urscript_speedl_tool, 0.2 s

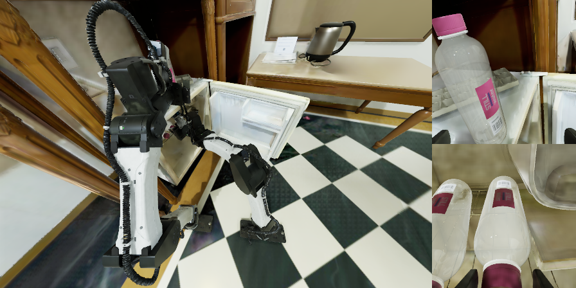R -258 422 508, -86 17 49, 50 1 87, 45. L -156 154 419, 1 2 100, 99 17 -2, 94. Camera 722, -4 75 66, 100 6 0

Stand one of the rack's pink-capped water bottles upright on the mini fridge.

speedl(in_tool([-0.001, -0.002, 0.004, 0.00, 0.00, 0.00]), a=5) # right
rq_move(147) # right
speedl(in_tool([0.000, 0.000, 0.000, 0.00, 0.00, 0.00]), a=5) # left
rq_move(1) # left
